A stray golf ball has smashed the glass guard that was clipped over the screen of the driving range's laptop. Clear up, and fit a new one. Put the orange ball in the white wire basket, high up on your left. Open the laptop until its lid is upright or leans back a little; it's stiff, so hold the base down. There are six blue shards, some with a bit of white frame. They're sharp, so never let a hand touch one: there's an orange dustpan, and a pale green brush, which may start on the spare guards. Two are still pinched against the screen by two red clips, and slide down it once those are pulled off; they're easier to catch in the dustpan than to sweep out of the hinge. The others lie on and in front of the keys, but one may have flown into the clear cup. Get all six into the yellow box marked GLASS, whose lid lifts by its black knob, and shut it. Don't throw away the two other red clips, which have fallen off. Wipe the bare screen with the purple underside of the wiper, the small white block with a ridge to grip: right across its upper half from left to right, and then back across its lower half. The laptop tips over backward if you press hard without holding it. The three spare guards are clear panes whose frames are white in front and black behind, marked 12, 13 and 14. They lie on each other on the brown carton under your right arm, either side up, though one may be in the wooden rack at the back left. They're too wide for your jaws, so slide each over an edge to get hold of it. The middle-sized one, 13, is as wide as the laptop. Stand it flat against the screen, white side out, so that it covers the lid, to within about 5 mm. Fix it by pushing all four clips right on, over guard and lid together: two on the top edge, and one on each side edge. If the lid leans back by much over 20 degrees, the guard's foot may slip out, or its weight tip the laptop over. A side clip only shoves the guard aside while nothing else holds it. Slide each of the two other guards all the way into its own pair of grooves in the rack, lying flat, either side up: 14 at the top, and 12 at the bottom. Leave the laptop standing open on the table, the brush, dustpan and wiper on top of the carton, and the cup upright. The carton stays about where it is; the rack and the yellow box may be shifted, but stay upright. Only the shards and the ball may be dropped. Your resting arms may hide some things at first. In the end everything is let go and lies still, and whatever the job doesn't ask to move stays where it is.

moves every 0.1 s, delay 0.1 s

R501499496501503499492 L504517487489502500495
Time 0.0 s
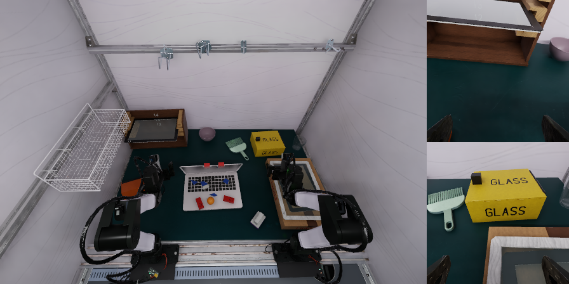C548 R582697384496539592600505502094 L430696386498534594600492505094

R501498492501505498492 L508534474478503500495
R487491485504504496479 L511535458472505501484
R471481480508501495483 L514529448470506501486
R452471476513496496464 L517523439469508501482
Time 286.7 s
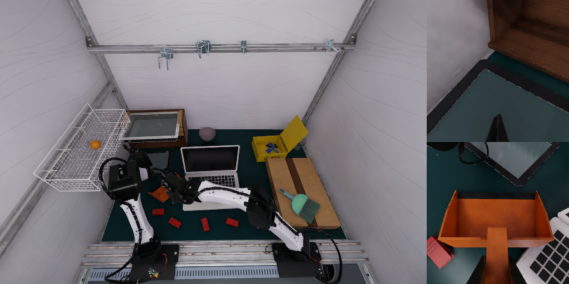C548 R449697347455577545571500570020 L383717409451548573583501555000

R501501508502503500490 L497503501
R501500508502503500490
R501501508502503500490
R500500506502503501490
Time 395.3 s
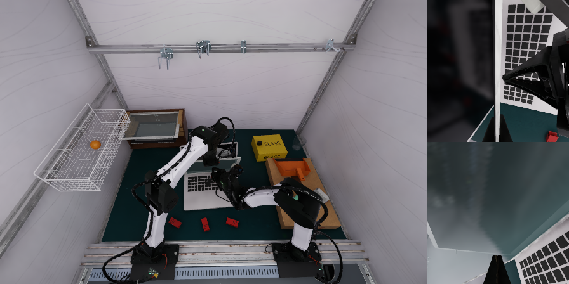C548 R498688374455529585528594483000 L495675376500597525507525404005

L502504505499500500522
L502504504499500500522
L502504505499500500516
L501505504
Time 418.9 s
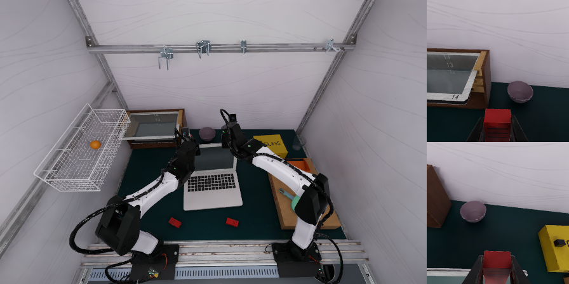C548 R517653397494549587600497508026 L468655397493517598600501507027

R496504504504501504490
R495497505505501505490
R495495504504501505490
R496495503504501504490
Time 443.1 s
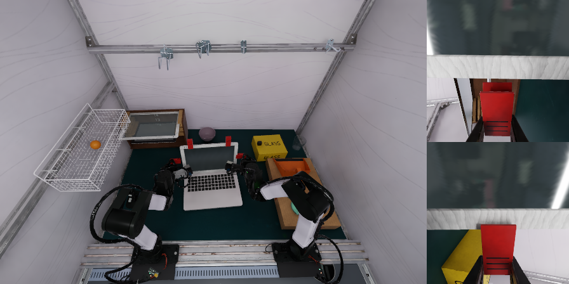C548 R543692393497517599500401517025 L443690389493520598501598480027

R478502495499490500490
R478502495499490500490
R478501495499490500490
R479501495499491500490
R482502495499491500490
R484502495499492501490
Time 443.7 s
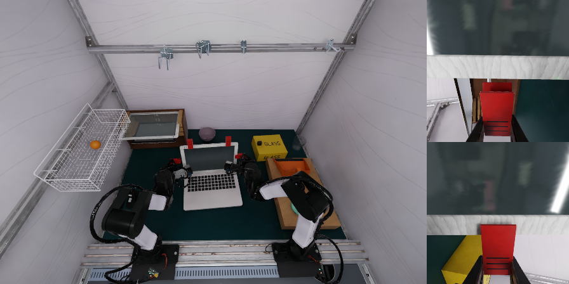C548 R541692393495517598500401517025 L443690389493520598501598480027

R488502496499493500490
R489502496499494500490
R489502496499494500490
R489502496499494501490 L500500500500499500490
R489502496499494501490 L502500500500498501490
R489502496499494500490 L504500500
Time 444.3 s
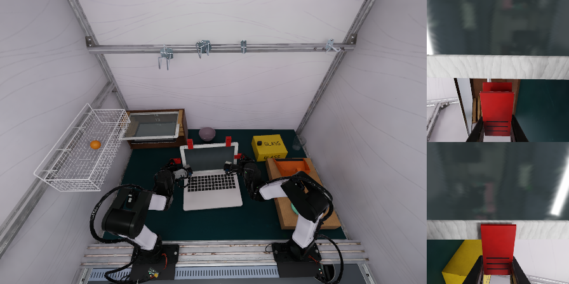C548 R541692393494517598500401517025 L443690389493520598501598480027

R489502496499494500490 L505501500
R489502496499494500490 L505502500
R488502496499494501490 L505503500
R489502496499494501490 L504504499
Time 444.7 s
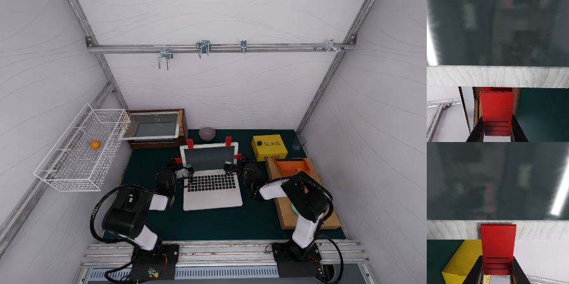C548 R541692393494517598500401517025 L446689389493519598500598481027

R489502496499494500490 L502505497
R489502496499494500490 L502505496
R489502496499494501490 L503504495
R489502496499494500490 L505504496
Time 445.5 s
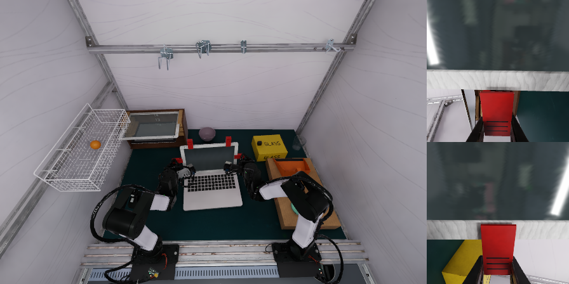C548 R541692393494517598500401517025 L446689388489519598500598481027

R489502496499494501490 L516503499499506498490
R489502496499494500490 L519503500499507498490
R489502496499494501490 L519503501499507498490
R489502496499494501490 L521503501499508498490
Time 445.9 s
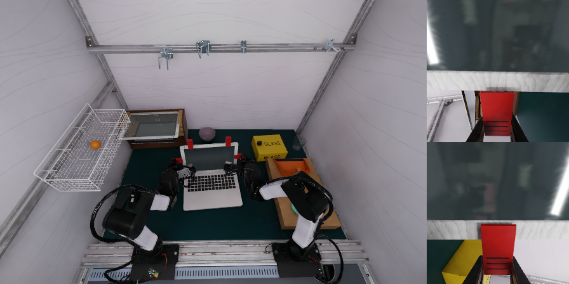C548 R541692393494517598500401517025 L446689389489519598500598481027

R489502496499494501490 L523504501499509498490
R489502496499494500490 L520505500499508498490
R489502496499494500490 L520504500499508498490
R489502496499494501490 L519504500499508498490
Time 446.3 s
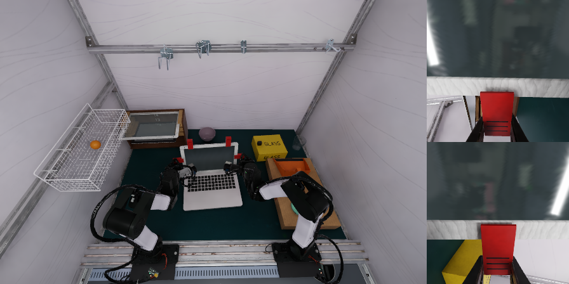C548 R541692393494517598500401517025 L447689389490519598501598481027

R489502496499494500490 L518504500499508499490
R489502496499494500490 L518504500499508499490
R489502496499494501490 L518504500499508499490
R489502496499494501490 L517504499499508499490
R489502496499494500490 L513504499499507499490
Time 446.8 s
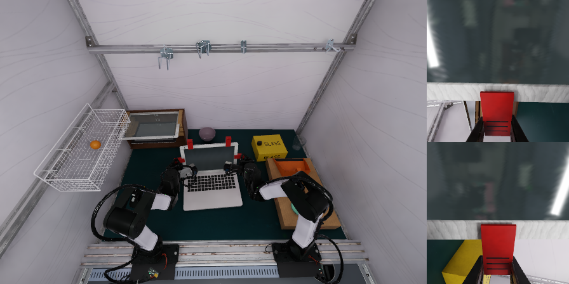C548 R541692393494517598500401517025 L449689389491519598500598481027

R489502496499494500490 L511504499499506499490
R489502496499494500490 L511504499500506499490
R495501498499497500490 L505504499499503500490
R502501499499499499490 L499505499498500500490
R502501499 L499503499
L499501499499501500490
R501501499499499499529 L499501499499501500528
R501501499499499499529 L499501499499501500528
R502501499499499499524 L499501499499500500523
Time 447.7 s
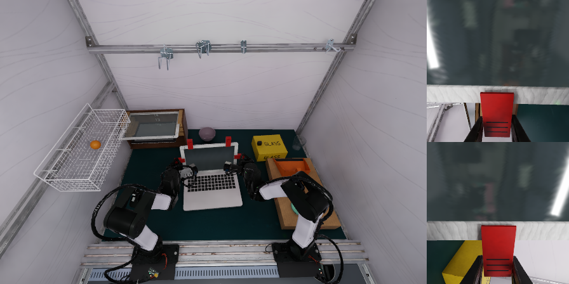C548 R537692392488517598499402517053 L451689389495519598500598481053

R514500503499505499500 L491501499499496501500
R520499505500508499500 L488500500499495501500
R518498504500508499500 L488499500500495501500
R515497503501507499500 L491498500501495500500
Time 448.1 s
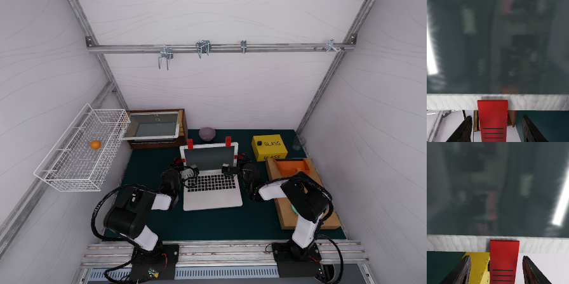C548 R537693392487519597498402519053 L452690389497521598500598479053

R510497502501505500500 L492498500501496500500
R506503497500503499500 L494503497499497500500
R504508494498501498500 L497508494497498501500
R504508488498501498500 L498510488496499501500
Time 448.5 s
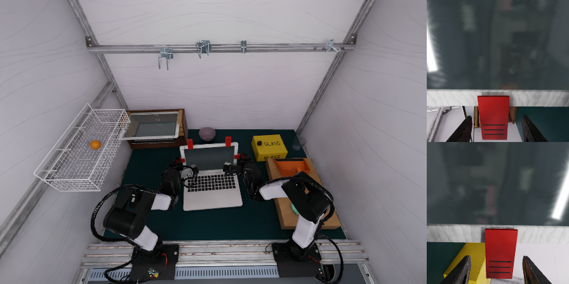C548 R540693392492519598498402519053 L450689389494520598500598480053

R505505485 L497512482495498501500
R501510475494498499500 L501520470491500501500
R495517466490495499500 L506527463487502501500
R504514464485496507507 L505522462485503495506
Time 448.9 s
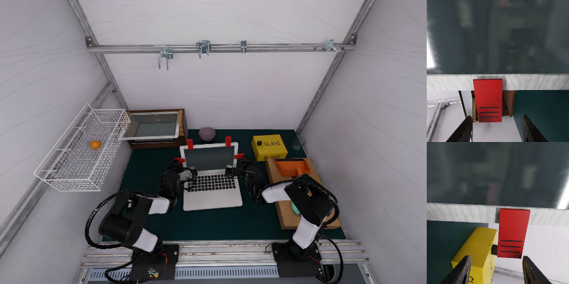C548 R542695386492523597496403522053 L450691382492525597500597475053

R519509468481499514507 L498516465483502490506
R536493479481505524513 L490510466482498483510
R544483487481510530509 L487513465479496479507
R546486489479513533513 L484516464476493476511
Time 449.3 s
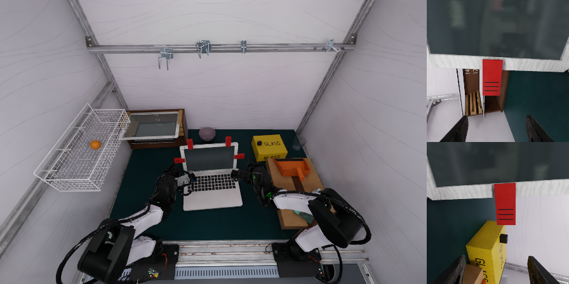C548 R553687379493531595516406531068 L446687373495532594514594469064

R543492488477513533509 L484514465475492474508
R538493489478513534512 L484509464476489471512
R537492489479514534508 L484506463477487469508
R534493489480514535511 L485507463477485468511
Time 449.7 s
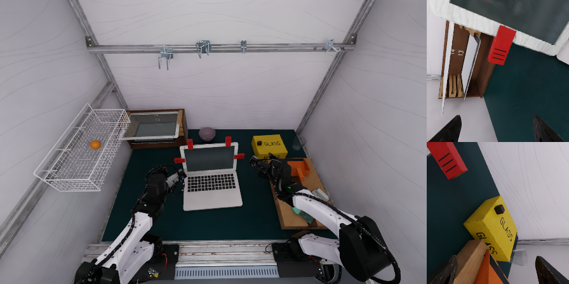C548 R570679377499542591551422536084 L438683365493546588543581461079

R532492490481515535507 L486507464478483467507
R530492490482516535506 L487508465479481468511
R528492491483517535500 L489507466479480468507
R527491491485518535500 L490506468481479468500
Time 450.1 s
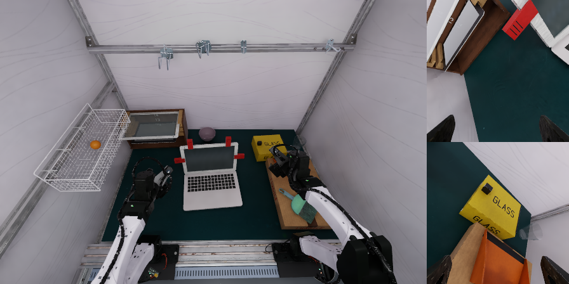C548 R584672375503553585579447530093 L430680356491561579573558463092

R527490491486519536500 L490503469483478468500
R527489492488519535500 L492503470484477469500
R529490495489520534500 L493502471485477469500
R527492497491518530500 L493502474487476471500
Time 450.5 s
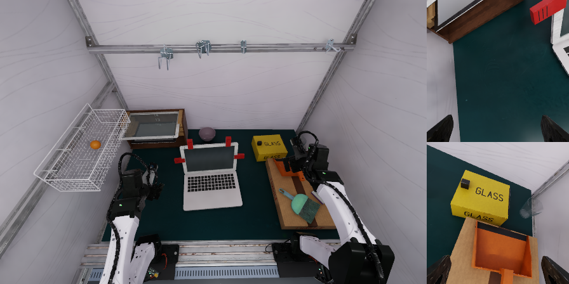C548 R597664374506560580596475511093 L423676348490571570593532482092

R525494499493517527500 L492501476488475472500
R517497500495512520500 L492501480490477475500
R510498501497508515500 L491499484493479479500
R502500502498503510500 L494501488494485484500
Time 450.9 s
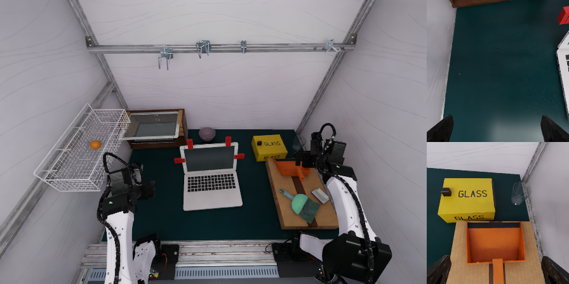C548 R606661373510564576600494492093 L417674342488578562599509508092

R496501504498500507500 L497502491496490489500
R494501505499499506500 L501503495497495492500
R495501506499498505500 L504504498497499495500
R495501506499498504500 L505503500498501496500
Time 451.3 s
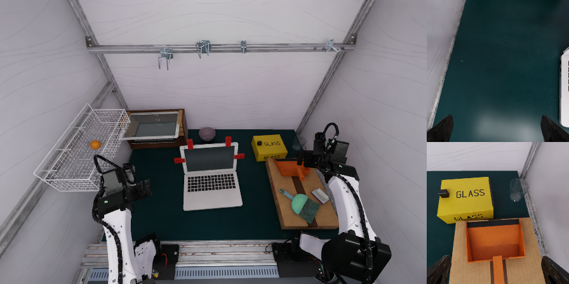C548 R607661372509565576600497491093 L415674339487580559598503518092

R495501506499498504500 L505502501498502497500
R496500505500498503500 L504502501498502497500
R497500502 L504502501498502497500
R498500501 L504502501499502498500
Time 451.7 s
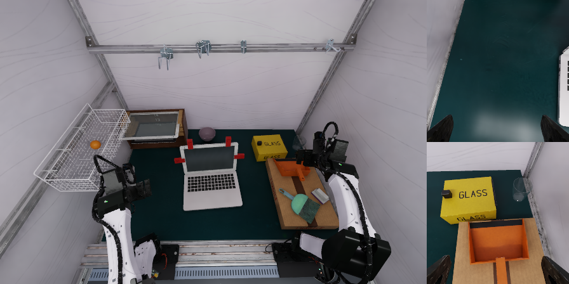C548 R606661373506565575600500492093 L416675339488580558598501518092

L503502500
L502501500
hold
hold
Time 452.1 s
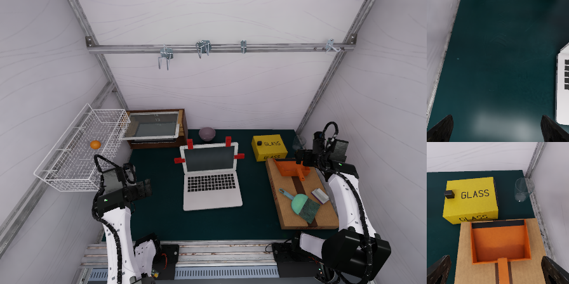C548 R605661373505565576600500493093 L417675339490581558599500517092

hold
hold
hold
hold
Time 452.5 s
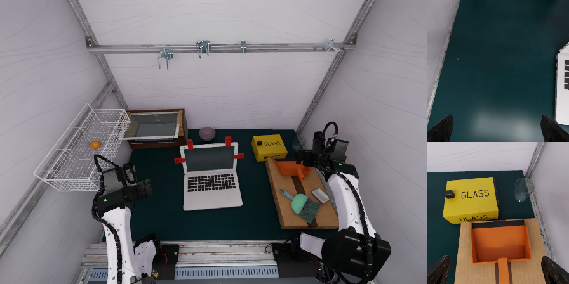C548 R605661373505565576600500493093 L417675339490581558599500517092

hold
hold
hold
hold
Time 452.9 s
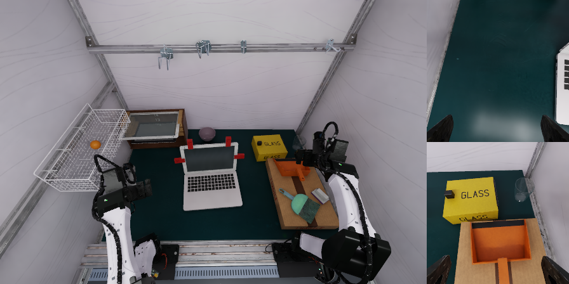C548 R605661373505565576600500493093 L417675339490581558599500517092

hold
hold
hold
hold
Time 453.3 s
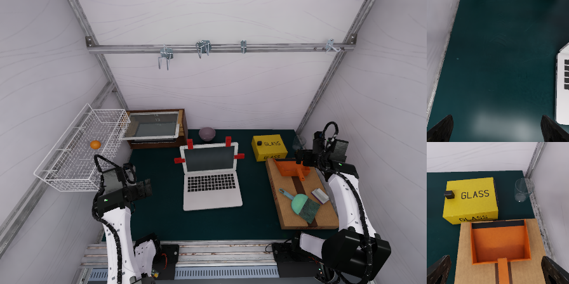C548 R605661374505565576600500493093 L417675339490581558599500517092

done
